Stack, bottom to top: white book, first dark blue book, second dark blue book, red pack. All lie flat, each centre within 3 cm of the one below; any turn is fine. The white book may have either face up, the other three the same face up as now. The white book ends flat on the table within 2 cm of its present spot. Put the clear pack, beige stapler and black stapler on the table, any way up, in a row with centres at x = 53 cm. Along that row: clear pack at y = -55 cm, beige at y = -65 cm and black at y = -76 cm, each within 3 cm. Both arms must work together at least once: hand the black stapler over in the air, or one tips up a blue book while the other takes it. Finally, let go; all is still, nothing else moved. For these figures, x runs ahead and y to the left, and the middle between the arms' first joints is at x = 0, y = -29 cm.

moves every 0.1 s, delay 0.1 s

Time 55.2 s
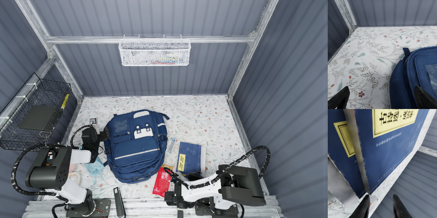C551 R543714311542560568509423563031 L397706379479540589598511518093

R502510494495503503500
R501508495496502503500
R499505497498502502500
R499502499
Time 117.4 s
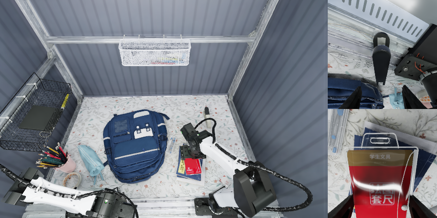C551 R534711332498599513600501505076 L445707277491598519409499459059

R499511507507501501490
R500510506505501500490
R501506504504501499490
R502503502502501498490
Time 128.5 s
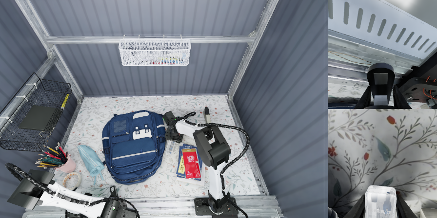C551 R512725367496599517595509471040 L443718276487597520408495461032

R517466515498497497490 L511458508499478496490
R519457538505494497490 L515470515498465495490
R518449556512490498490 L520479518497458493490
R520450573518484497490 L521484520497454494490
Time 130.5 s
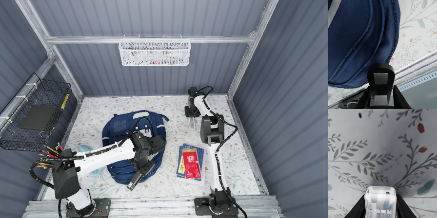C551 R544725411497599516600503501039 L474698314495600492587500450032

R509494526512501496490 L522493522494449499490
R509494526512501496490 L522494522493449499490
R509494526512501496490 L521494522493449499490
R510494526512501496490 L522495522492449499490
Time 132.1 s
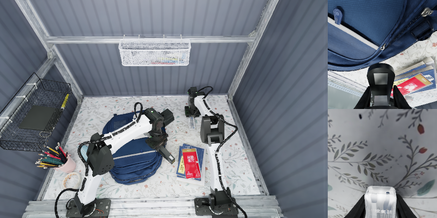C551 R544725412496599516600503501039 L492697339510599487571502570032

R508495525511501497490 L505495500497498496490
R508495525511501497490 L504496500498498497490
R508494525512501497490 L503497500
R508494525512501497490 L502500499
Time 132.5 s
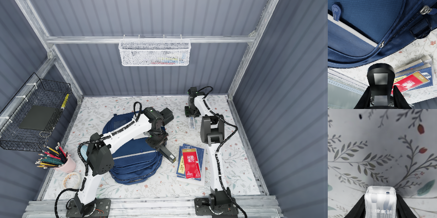C551 R544725412496599516600503501039 L493696339513598486570501572032

R508494525511501497490
R508494525511501497490
R508494525511501497490
R508494525512501497490
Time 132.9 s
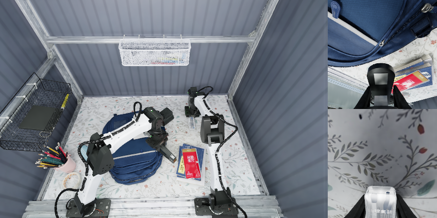C551 R544725412496599516600504501039 L493696339513598485570502572032

R500500500500500500490
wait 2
R503500501
R504500501
R503500501
R503495506504501498490
R503490511508501497490
R504486512510501496490
R505481512512502495490
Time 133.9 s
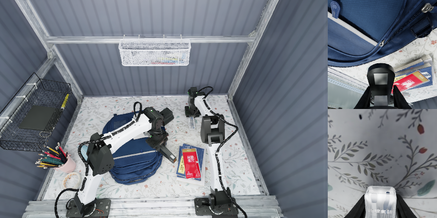C551 R544726412496598518600504501039 L493696339513598485570502572032

R507480511510501495490
R508478510509501494490
R510479512507501494490
R512480513506501494490
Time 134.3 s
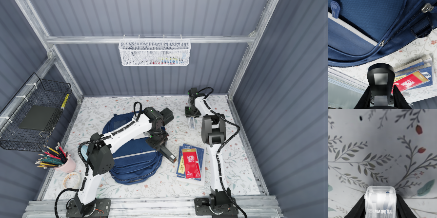C551 R544726412496598520600503501039 L493696339513598485570502572032

R513480518506501495490
R512481522506500496490
R509480524508500497490
R509478524510501497490
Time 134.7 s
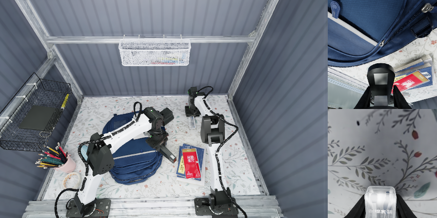C551 R545725414498598519600502501039 L493696339513598485570502572032

R508478520509501497490
R507478519509501498490
R507478518509501498490
R506479517509501498490
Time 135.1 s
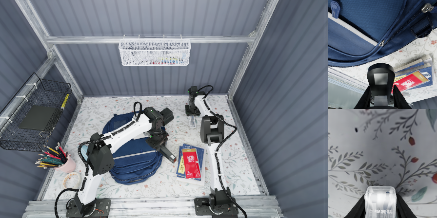C551 R545725415499598519600501501039 L493696339513598485570502572032

R506478517509501498490
R506478517509501498490
R505479516509500498490
R503481514508500499490
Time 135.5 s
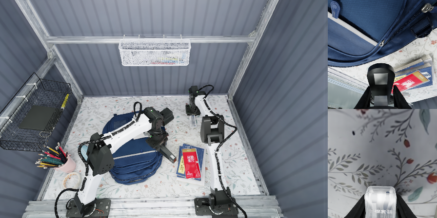C551 R547724416500598522600500500039 L493696339513598485570502572032

R500485510506499500490
R498486508505499500490
R498487506504500501490
R498489504503500501490
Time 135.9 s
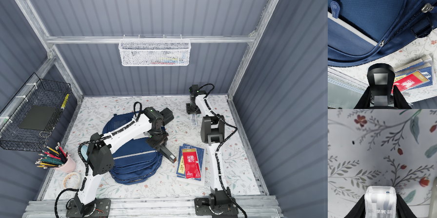C551 R548723419501597525600499501039 L493696339513598485570502572032

R498490502
R498491501
R499491501
R499492501
R500493501
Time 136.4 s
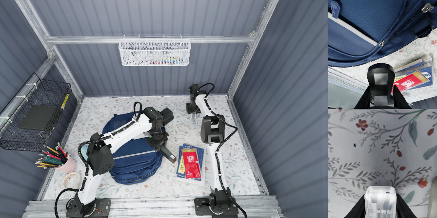C551 R548722419501597526600499501039 L493696339513598485570502572032

R500495500
hold
hold
R500502499
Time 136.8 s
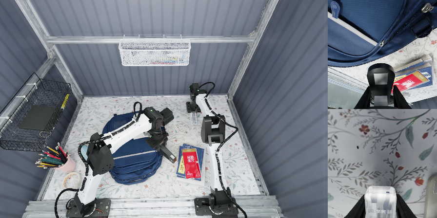C551 R548720419501596527600499501039 L493696339513598485570502572032

R500502499
R499502499
R499502499
R500502499
R500502499
R500502499
R500502499
R499502501501500500490
R499503503
R499506503
R499509502502500500490
R499512500
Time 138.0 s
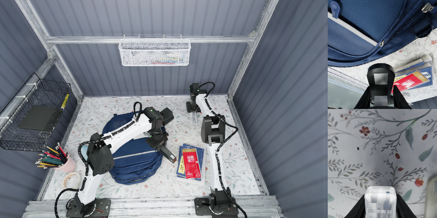C551 R548720420501596528600499501039 L493696339513598485570502572032

R499515497500500500490
R500510498500500500490
R500506498500500500490
R500506498
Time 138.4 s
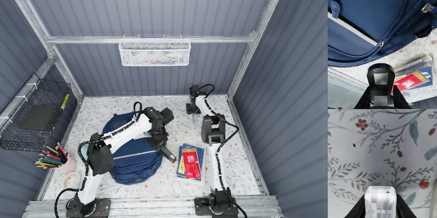C551 R548724419501596528600499501039 L493696339513598485570502572032

R500506498
R500506498
R500506498
R500506498
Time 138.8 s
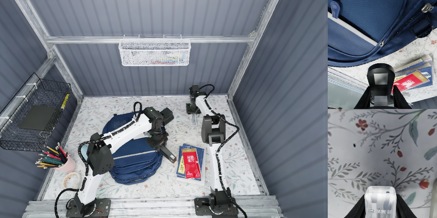C551 R548723419501596528600499501039 L493696339513598485570502572032

R500506498
R500506498
R500506498
R500506498
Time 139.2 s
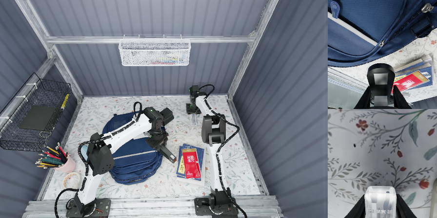C551 R548724419501596528600499501039 L493696339513598485570502572032

R500505498
R500505498
R501504498
R500504498
R500504498
R500504498
R501504498
R500504498
R500504498
R501504498
R500503498
R500503498
R500503498
R501503498
R500503499
R500502499
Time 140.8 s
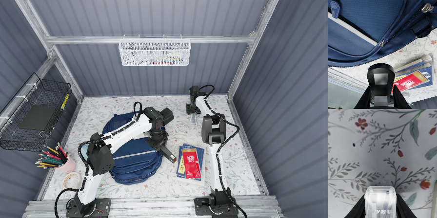C551 R548724418501596528600499501039 L493696339513598485570502572032

hold
hold
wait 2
R500501501500500500529
R500501501500500500529
